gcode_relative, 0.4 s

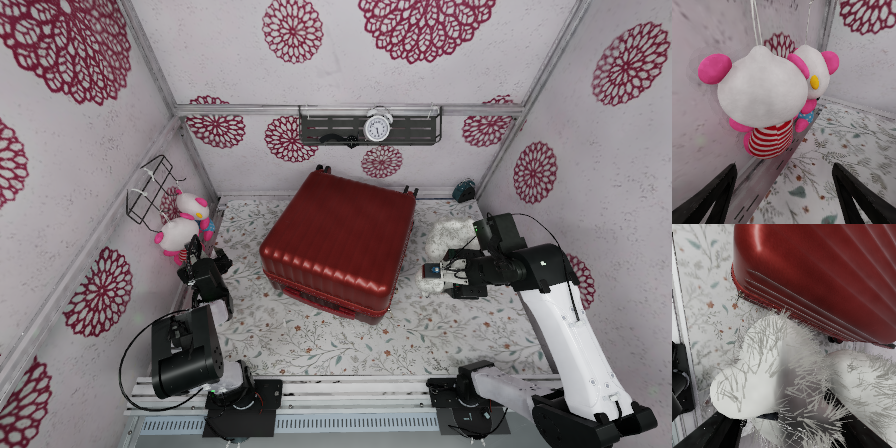R 206 -216 286, 38 29 -88, 92 -3 39, 66. L 356 478 147, 79 57 -23, 58 -81 -1, 92. Camera -125 59 894, 63 -1 -77, -1 -100 0

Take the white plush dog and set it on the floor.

T1 G91 G1 X-1.0 Y-17.1 Z-30.8 A-8.4 B2.2 C4.1 S24.8
T2 G91 G1 X3.9 Y9.1 Z-31.6 A-0.8 B1.9 C0.7 S92.2
